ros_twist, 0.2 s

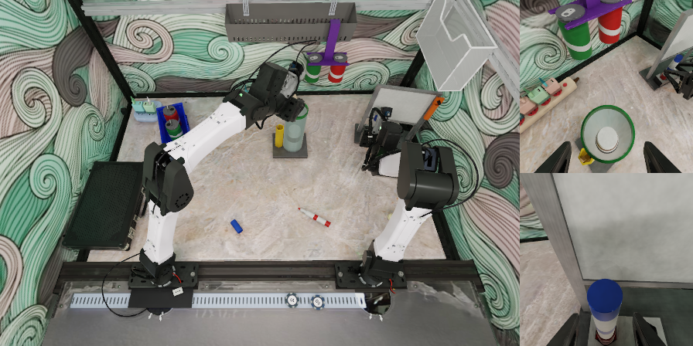R 490 -388 91, 92 -15 -36, -17 -99 0, 47. L 453 -84 261, 62 -53 -57, -65 -76 0, 63. Camera -157 2 876, 51 2 -86, 0 -100 -2

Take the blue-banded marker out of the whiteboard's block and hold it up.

right_twist: {linear: {x: 0.000, y: 0.000, z: 0.000}, angular: {x: 0.00, y: 0.00, z: 0.00}}
right_gripper: {position: 0.046}
left_twist: {linear: {x: -0.010, y: 0.011, z: 0.025}, angular: {x: 0.00, y: 0.00, z: 0.00}}
left_gripper: {position: 0.064}
